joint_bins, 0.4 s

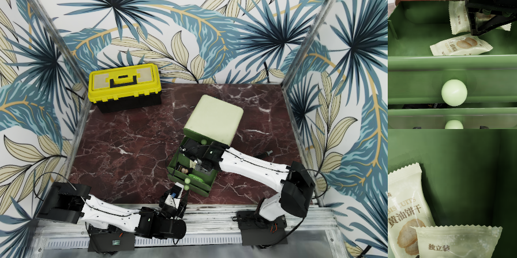R joints 57 87 68 -58 23 -10, 225 -82 134, 42 -5 -91, 82 -41 40, 36. L joints -100 78 26 1 -64 -46, 103 24 110, 83 -43 -36, -46 -89 -1, 43. Camera -111 -10 962, 50 -2 -86, -3 -100 1

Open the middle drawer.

126 129 122 137 128 125 94 128 127 128 127 128 128 124
